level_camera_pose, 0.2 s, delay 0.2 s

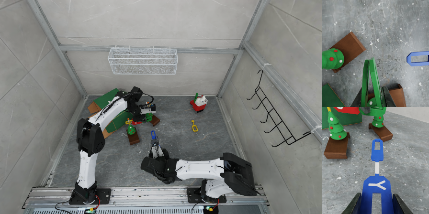R -4 759 326, -15 54 83, 96 -13 26, 43. L -89 735 517, 40 91 6, 16 -1 -99, 25. Camera 876, 2 76 65, 100 -2 0
R499690332485554583596487526043 L478684379540591506516499401025

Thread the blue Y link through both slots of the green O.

R494683337481548586597498523000 L478684379540591506516499401013
